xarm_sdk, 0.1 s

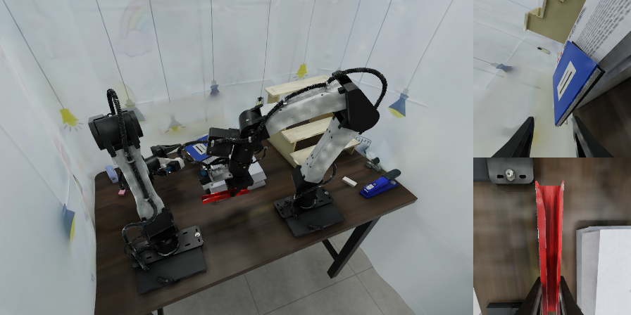R 61 7 106, 2 22 -98, 100 0 2, 18. L 309 128 101, 39 -92 -7, -35 -8 -93, 44. Camera -376 142 678, 69 -24 -68, -34 -94 -1
right.set_servo_cartesian([60.9, 7.5, 106.5, 179.1, -12.8, 90.0])
right.set_gripper_position(159)
left.set_servo_cartesian([308.9, 127.7, 100.5, -94.0, -20.6, -155.7])
left.set_gripper_position(399)

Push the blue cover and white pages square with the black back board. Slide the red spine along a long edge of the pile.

right.set_servo_cartesian([88.3, -3.9, 154.8, 180.6, -9.3, 93.7])
right.set_gripper_position(0)
left.set_servo_cartesian([300.1, 132.1, 113.8, -96.0, -49.4, -151.3])
left.set_gripper_position(411)
